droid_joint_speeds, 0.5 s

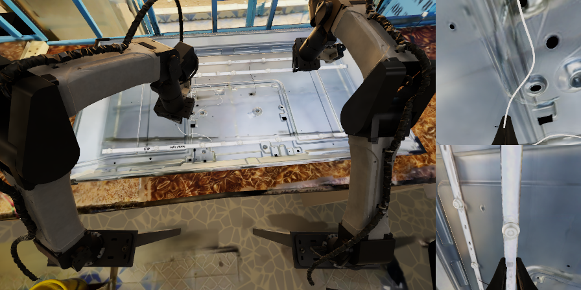R joints 3 148 140 -66 -1 88, 562 -276 53, 28 3 -96, -95 -9 -28, 13. L joints -28 125 97 -63 0 -15, 362 113 29, -2 1 -100, -23 -97 0, 0. Camera 61 -12 552, 38 0 -92, 1 -100 0

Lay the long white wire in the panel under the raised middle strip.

[0.00, -0.07, -0.11, -0.20, 0.01, 0.00, 1.00, 0.00, -0.01, -0.01, 0.02, 0.00, 0.00, 0.78]
